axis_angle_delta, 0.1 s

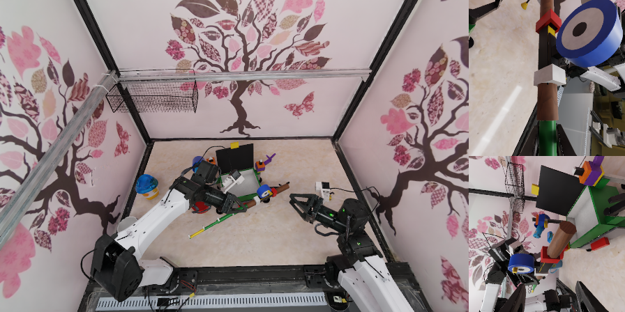R 206 -158 238, 61 78 -13, 5 -20 -98, 54. L 185 31 229, -15 -84 -51, -59 -34 73, 15. Camera -125 60 888, 64 -1 -77, -3 -100 -1

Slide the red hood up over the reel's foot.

right position: 0.0 0.3 -0.5; rotation: 0.86 0.42 0.28 11.0; gripper: 5.4
left position: 0.0 0.0 0.0; gripper: 0.0
